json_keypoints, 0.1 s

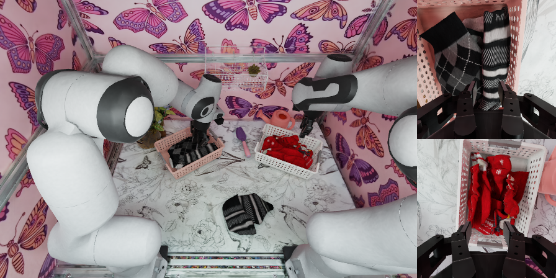R 463 -331 232, 0 -1 -100, 95 -31 0, 46. L 468 121 138, -12 21 -97, -86 -51 0, 33. Camera -136 61 890, 64 1 -77, 1 -100 0
{"right": {"points": [462.6, -330.2, 351.8, 431.4, -320.6, 231.7, 494.4, -341.2, 232.0]}, "left": {"points": [482.2, 96.4, 254.7, 445.4, 108.0, 138.1, 490.9, 134.7, 138.3]}}

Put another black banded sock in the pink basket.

{"right": {"points": [462.4, -330.2, 351.9, 431.4, -320.6, 231.7, 494.1, -341.1, 232.0]}, "left": {"points": [465.7, 89.8, 290.4, 429.1, 101.8, 174.1, 473.9, 123.5, 172.9]}}
